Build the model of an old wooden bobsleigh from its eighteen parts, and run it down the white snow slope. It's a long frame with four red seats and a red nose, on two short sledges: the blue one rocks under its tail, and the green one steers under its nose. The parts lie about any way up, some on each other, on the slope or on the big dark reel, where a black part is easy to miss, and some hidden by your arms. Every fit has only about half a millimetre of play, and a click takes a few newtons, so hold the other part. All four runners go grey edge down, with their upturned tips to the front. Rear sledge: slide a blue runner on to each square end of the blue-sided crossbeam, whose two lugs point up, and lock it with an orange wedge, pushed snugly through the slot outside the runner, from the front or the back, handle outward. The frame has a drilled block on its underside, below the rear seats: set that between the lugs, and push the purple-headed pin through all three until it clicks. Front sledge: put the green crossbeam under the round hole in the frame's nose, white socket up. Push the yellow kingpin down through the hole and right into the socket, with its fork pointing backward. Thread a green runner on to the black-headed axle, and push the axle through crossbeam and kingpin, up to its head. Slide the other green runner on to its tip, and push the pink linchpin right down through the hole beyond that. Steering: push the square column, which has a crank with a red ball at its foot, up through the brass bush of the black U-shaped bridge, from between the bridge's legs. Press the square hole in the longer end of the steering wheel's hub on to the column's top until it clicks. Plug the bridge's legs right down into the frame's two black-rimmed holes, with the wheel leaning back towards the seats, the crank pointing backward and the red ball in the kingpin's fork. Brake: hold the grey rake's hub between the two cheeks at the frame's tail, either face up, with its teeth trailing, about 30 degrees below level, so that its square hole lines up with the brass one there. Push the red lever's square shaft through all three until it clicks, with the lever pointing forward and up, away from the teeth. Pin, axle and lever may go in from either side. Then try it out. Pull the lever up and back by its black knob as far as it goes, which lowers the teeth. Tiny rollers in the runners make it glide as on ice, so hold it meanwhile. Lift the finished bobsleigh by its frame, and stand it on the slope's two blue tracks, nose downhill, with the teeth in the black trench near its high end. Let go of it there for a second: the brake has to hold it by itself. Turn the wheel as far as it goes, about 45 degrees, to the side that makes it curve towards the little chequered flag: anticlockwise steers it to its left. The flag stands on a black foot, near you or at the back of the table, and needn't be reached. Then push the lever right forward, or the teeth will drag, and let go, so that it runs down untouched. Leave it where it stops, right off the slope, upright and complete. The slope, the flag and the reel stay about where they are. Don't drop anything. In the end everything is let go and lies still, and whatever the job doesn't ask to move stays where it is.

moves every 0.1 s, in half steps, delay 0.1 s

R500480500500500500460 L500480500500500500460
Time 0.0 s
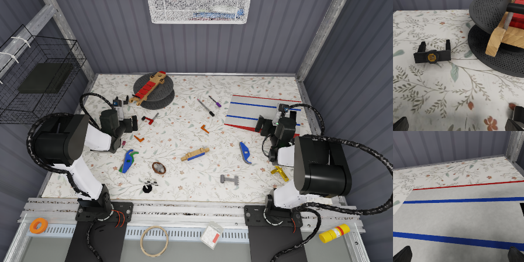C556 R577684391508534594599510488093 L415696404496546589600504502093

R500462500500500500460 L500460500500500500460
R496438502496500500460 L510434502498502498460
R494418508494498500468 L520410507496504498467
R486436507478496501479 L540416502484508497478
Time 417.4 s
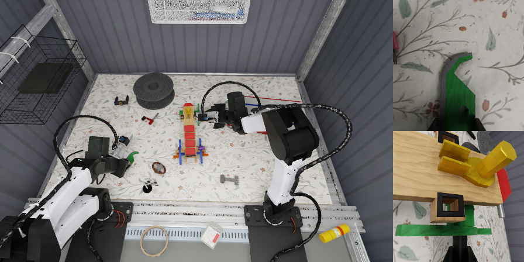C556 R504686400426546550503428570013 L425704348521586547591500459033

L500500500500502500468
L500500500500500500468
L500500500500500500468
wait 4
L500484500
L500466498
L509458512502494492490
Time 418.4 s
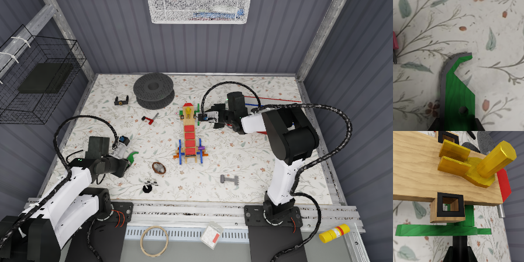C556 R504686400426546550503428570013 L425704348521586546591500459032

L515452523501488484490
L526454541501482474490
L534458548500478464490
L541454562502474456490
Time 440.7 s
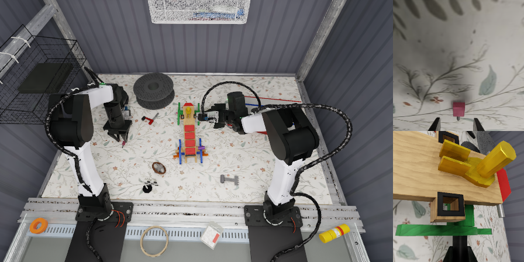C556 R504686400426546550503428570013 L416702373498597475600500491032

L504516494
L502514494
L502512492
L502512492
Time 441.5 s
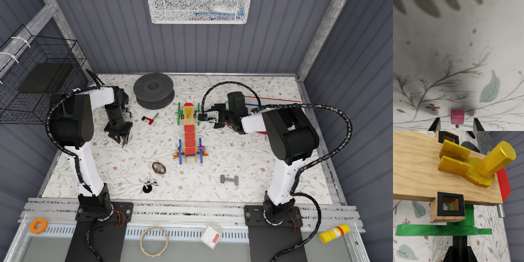C556 R504686400426546550503428570013 L416704373497597475600500490032

hold
hold
hold
L500500498502500500468
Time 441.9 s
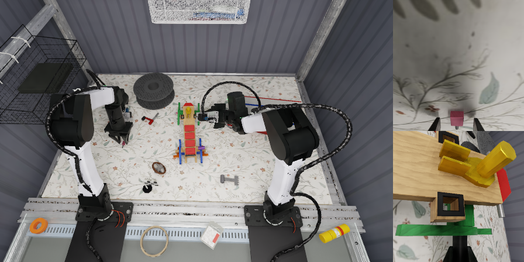C556 R504686400426546550503428570013 L416704373497597475600500490032

L500500498502500500468
L500498500502500500488
L500498500502500500490
L500498500502500500490
L500498500500500500490
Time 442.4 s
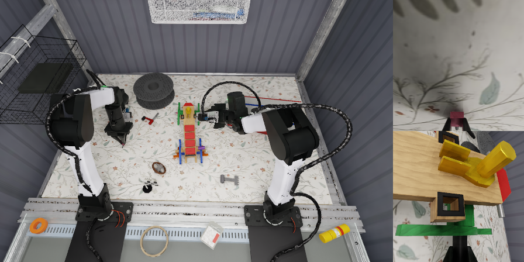C556 R504686400426546550503428570013 L416705373497597475600500490011

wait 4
L500482500
L500468498
L514458509504504492490
L529448523511508481490
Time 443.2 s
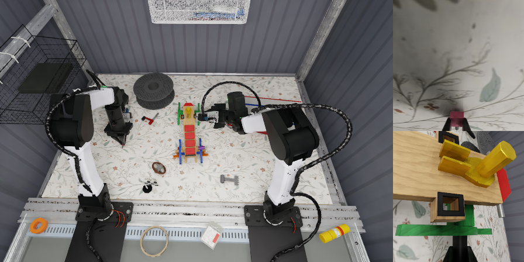C556 R504686400426546550503428570013 L416704372497597474600500490011

L548444540519516471490
L562446547524522463490
L572452553526526457490
L577456555528528455490
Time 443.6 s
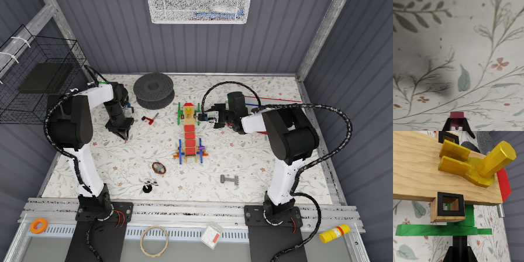C556 R504686400426546550503428570013 L421699375506598480598491485011

L579458562534530452490
L581456566538532452490
L583454566540532452490
L583448570542534452490
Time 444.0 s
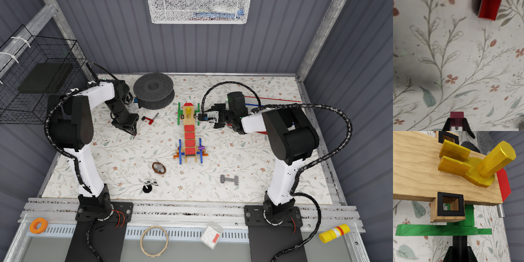C556 R504686400426546550503428570013 L430697380523596487593474473011

L581444570544534452490
L581442568546536452490
L581440564546536452490
L581438562548536452490
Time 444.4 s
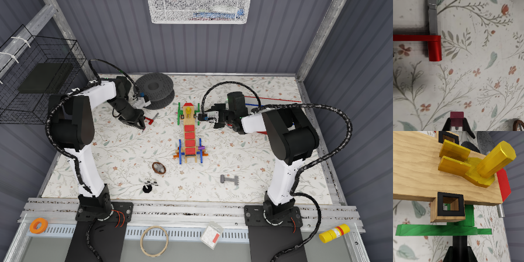C556 R504686400426546550503428570013 L440694386539592495582463457011

L579434560550536452490
L579432560550536452490
L577428557552536454490
L576426553552538454490
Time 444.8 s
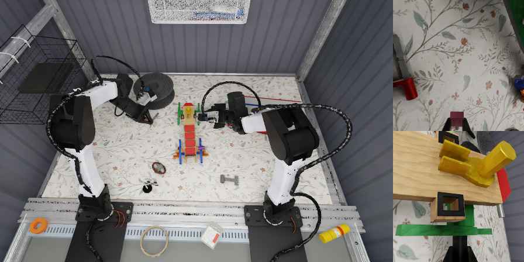C556 R504686400426546550503428570013 L449690391555584502568457441011

L574424551554538454490
L572422547554538454490
L568420545556538453490
L568422539556538453490
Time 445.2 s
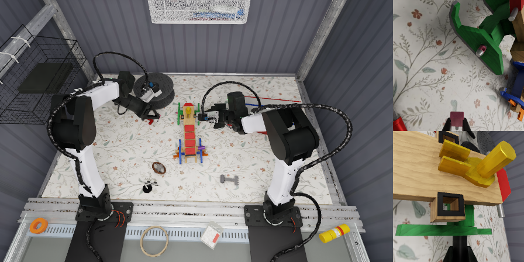C556 R504686400426546550503428570013 L456686395567574506553457427011

L566422535556538453490
L563424529556538455490
L559428523554538456490
L557432519554538456490
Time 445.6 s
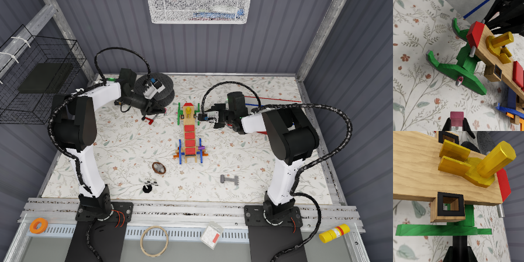C556 R504686400426546550503428570013 L464678398580559508534467412011

L553442514554538456490
L550450510552538456490
L544464502548536458490
L538472500546534460490
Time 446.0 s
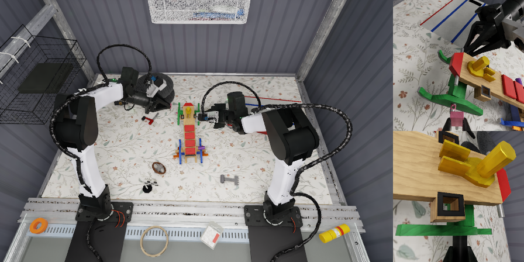C556 R504686400426546550503428570013 L470673399588547507519479404011

L530484499539528466490
L522490501533522472490
L518492503527518477490
L514494503525516481490
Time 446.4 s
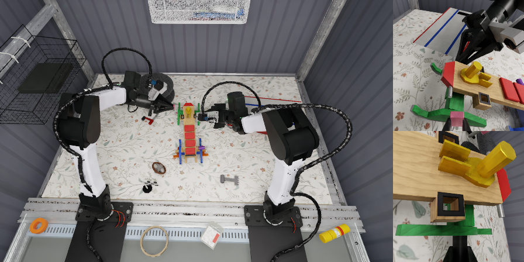C556 R504686400426546550503428570013 L473675399594535503507491401011

L512490503521514483490
L512492499517512485490
L510494500515512485490
L510498500513510485490
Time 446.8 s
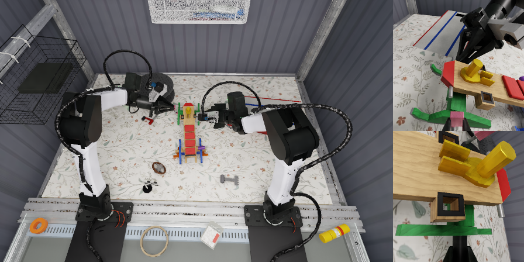C556 R504686400426546550503428570013 L474676399594533502505495400011

L510496500513510487490
L508492500511510487490
L508484502511510487490
L508484502511510487490
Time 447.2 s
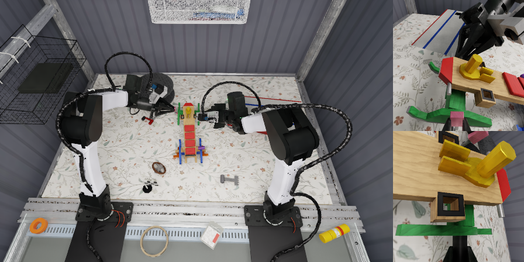C556 R504686400426546550503428570013 L474678399594533502504495400011

L508482502511510487490
L508482502511510487490
L508482504511508487490
L506480506510506492490
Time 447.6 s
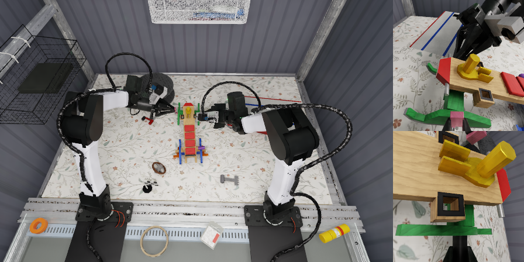C556 R504686400426546550503428570013 L474678398595531500502496400011

L504482506508504494490
L502488506506502498490
L502496502
hold
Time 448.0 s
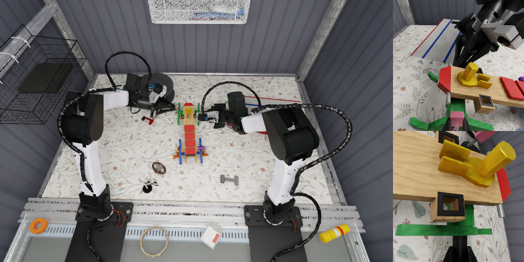C556 R504686400426546550503428570013 L475676399596527499499501400011

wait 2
L500502502498500500490
L502502504498502498490
L502506504
L500508502
L500508498
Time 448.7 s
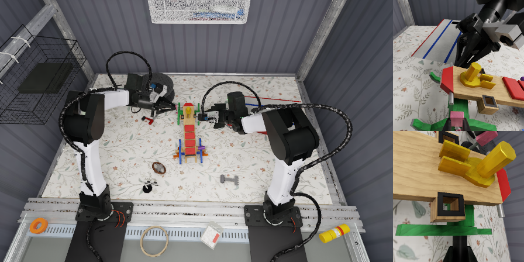C556 R504686400426546550503428570013 L476676400596527499499501400011

L500508498
L500504498
hold
hold
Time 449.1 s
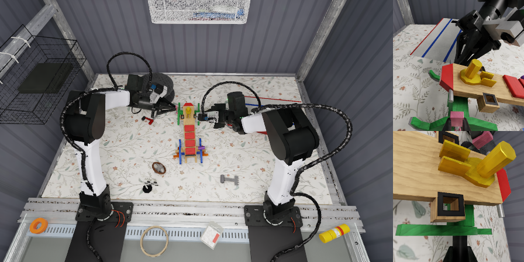C556 R504686400426546550503428570013 L476677400596527498498500400011

hold
hold
hold
hold
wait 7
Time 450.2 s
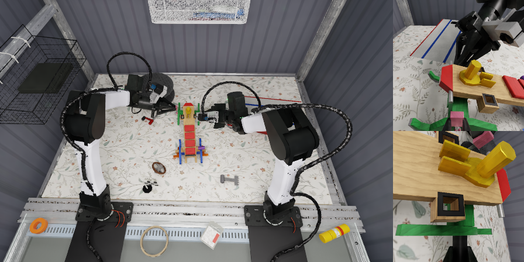C556 R504686400426546550503428570013 L476677400597526498498501400011

hold
hold
hold
hold
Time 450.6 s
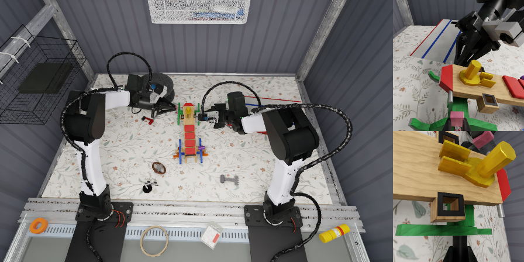C556 R504686400426546550503428570013 L476677400597526498498501400011

hold
hold
hold
hold
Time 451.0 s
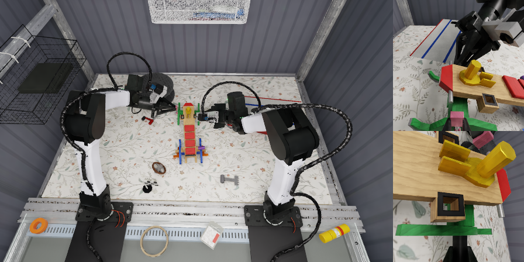C556 R504686400426546550503428570013 L476677400597526498498500400011

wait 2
L500502498
hold
L500502500
L500502502
L500504502
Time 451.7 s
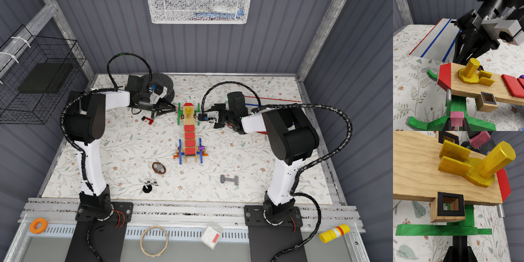C556 R504686400426546550503428570013 L476678399596526498498500400011

L500504500
L500504500
L500506500
L500504500
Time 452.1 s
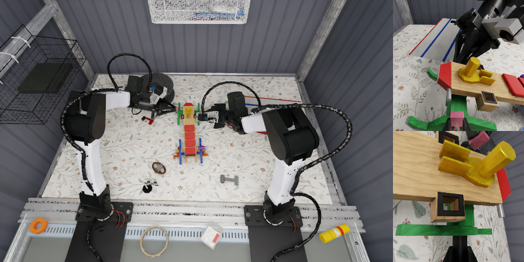C556 R504686400426546550503428570013 L476678399596526498498500400011

L500504500
L500506500
L500508500
L500508500
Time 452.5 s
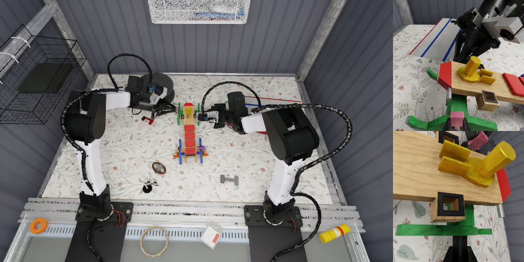C556 R504686400426546550503428570013 L476679400597526498498500400011

L500508500
L500506500
L500504500
hold
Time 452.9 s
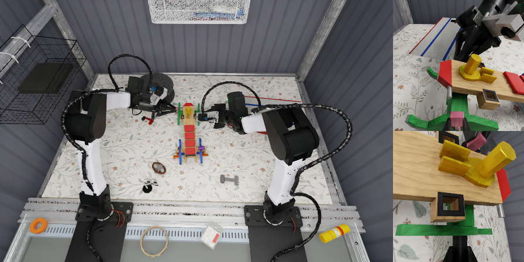C556 R504686400427546550503429570013 L476679400597526498498501400011

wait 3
L500508500
L500514500
L500516500
L500512498
L500508498
L500506498
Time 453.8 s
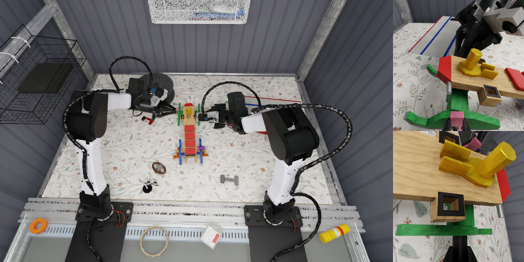C556 R504687400427546550503429570013 L476682400597526498498501400011

L500508498
L500510498
L500512498
L500508498
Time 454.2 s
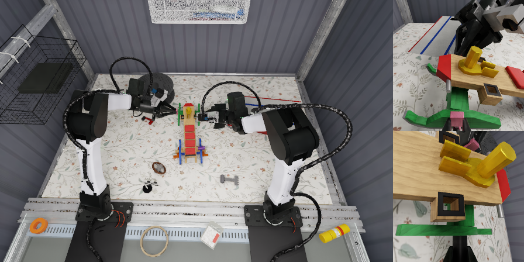C556 R504687400427546550503429570013 L476682400597526498498501400011

L500506498
L500504498
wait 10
L500500500498500500523
L500500500498500500523
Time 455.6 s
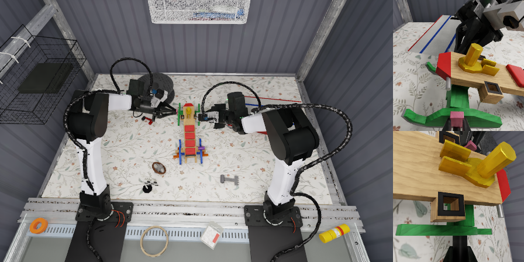C556 R504687400427546550503429570013 L476683400597526498498501400013

L500498500500500500518
R502508498 L500494502
R504512496494502496490 L500492502
R504512496494502496490 L500492502
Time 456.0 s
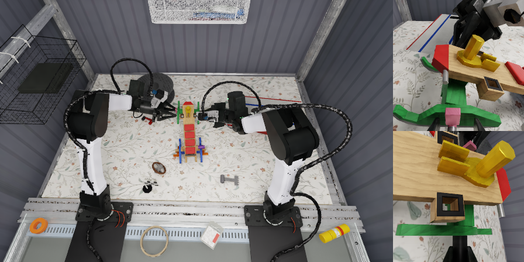C556 R504685401426543551504427568013 L476684399597526498498500400033

R504512496494502496490 L500492502
R504512498494502496490 L498492504
R504510498496502496490 L500490504
R504506500 L500490504
R504504502 L500490504
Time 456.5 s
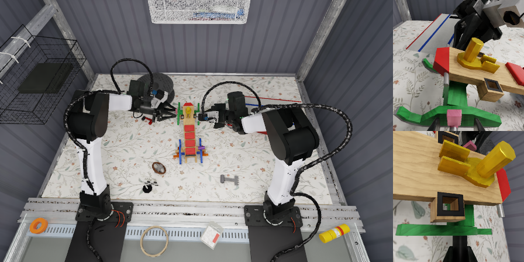C556 R504686400426545550503428570013 L476684399596526498498499400033

L500492504
L500492504
L500492504
L500492504
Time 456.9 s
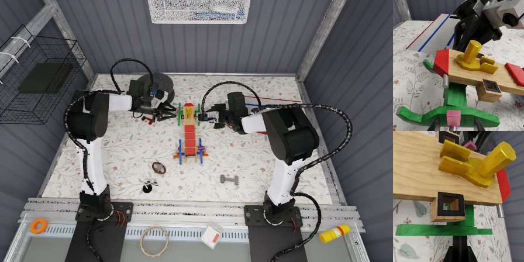C556 R504687400427546550503429570013 L476684399596526498498499400033

L500492504
L500492504
L500492504
L500492504
L500492504
L482490505
L466486508
L458484504
L450486500498500500500
R500508504 L456492492
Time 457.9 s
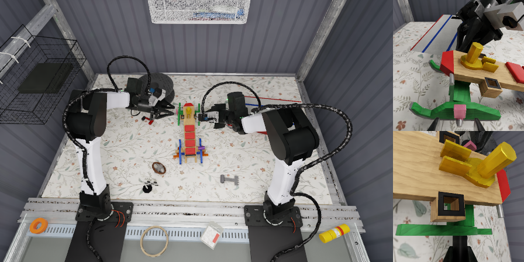C556 R504687400427546550503429570013 L473682401596527499498502400033

R500518506500496500490 L463494488494502498500
R498526508 L477498485494502498500
R496536508500492500490 L485502487494502498500
R496542510498490500490 L491502488494502496500
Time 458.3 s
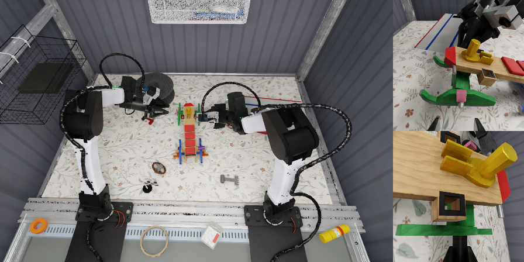C556 R504687400427546550502428569013 L467681401596528499499502400033

R496542510498490500490 L494502492496502496500
R494536508500490500490 L494500494
R494534506502488500490 L494500494
R494534504500490502490 L496500496
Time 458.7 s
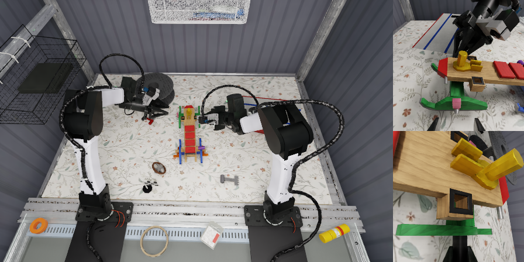C556 R504693401427548548499428570013 L467681400596528498498502400033

R494534502500492502490 L496502498
R496530500498494504490
R496526500498494504490 L500504500
R496526498498496504490 L500506500
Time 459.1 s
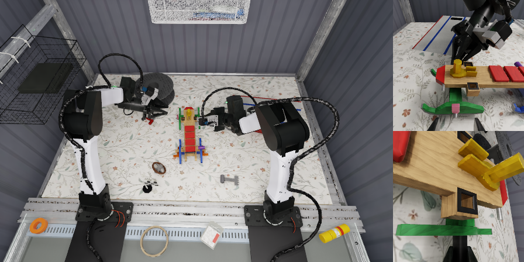C556 R504696402426548547497427569013 L467680400596526498498501400033

R494530494498494502490 L500508500
R492532492496494502490 L500508500
R492532490496494502490 L500508500
R491530488494494502490 L500506500
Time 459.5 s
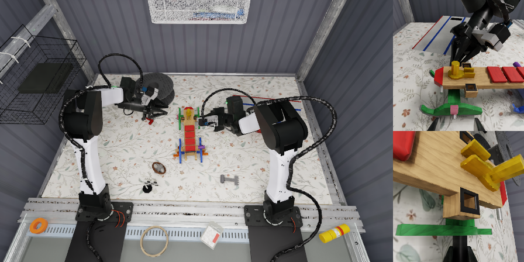C556 R504696403426546548498426568013 L467680400596526498497501400033

R493528488494494502490
R495526488494496502490
R495526488494496502490
R495528488494496502490
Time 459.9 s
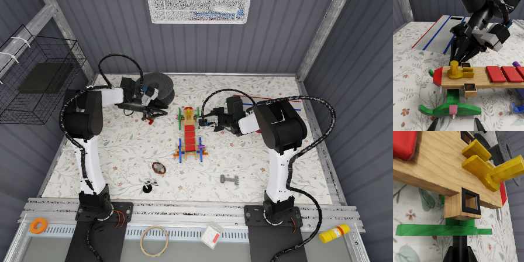C556 R504697403425546548498426567013 L467680400596526498497501400033

R497530488492496500490
R497528486492496500490
R497518488494496500490
R498508490
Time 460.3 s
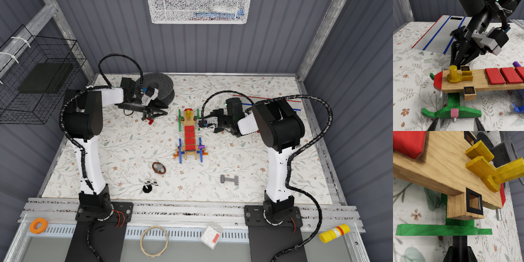C556 R504699402425547547497427568013 L467680400596526498497501400033

R500504494
R500504496
R502504498
hold
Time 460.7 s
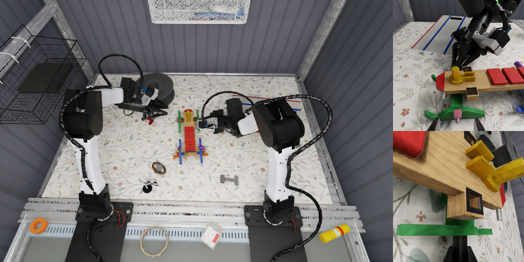C556 R503700402424547546497427569013 L467680400596526498497501400033

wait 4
R500502498498500500523
R500502498498500500523
R500504500498500500518
R502506500
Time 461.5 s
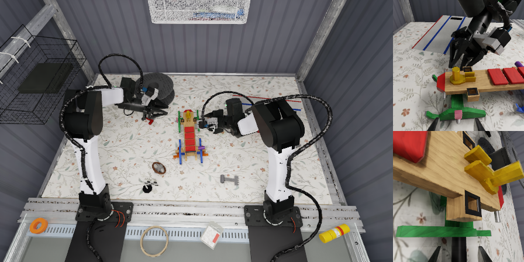C556 R503699401423546545497427569035 L467680400596526498497501400033

R504506502
R504506502
R504506500
R502506500
R502506500
R502506500
R502506500
R502504500
R502504502
R502502502
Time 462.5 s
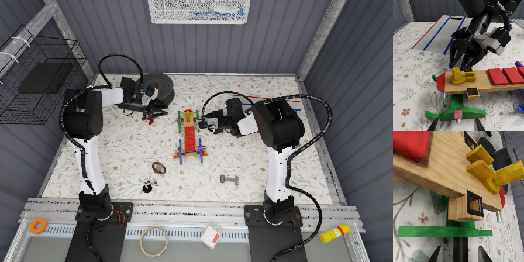C556 R503700401423546544496428569035 L467680400596526498497501400033

hold
hold
hold
hold
R516490495 L496500500498500500540
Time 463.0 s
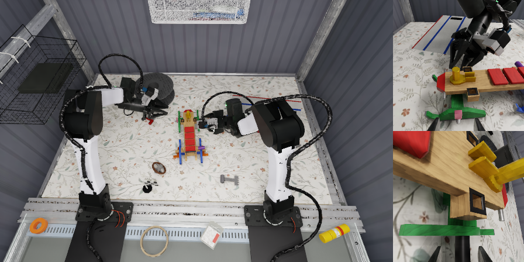C556 R503700401424547545496428569035 L467680400596526498497501400033

R532484489500502500500 L492498498498498502540
R551470476498504498500 L486496499498498502532
R562454465 L480494499498496504512
R555448471490510500500 L478488503496494508506
